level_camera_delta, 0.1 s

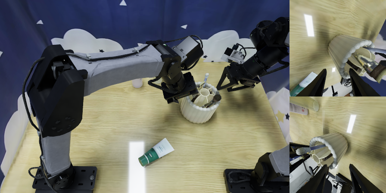R 279 499 351, -46 89 -6, 87 46 17, 56. L 134 517 322, 42 90 5, 90 -43 13, 56. Camera 636, -1 85 53, 100 1 0

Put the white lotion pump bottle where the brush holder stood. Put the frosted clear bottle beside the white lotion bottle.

R517451507511489506530 L457432503516507497530
